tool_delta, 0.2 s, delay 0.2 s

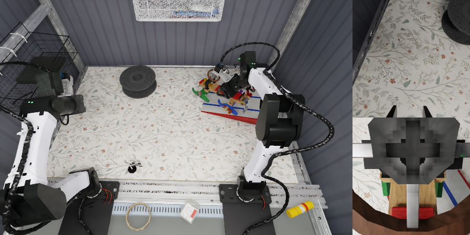R 206 677 613, -40 83 39, 67 -3 74, 48. L -394 592 467, -12 76 63, 98 0 19, 28. Camera 818, -1 83 56, 100 1 0

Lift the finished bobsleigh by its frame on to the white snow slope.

R488545484525504467456 L500500500500500500501
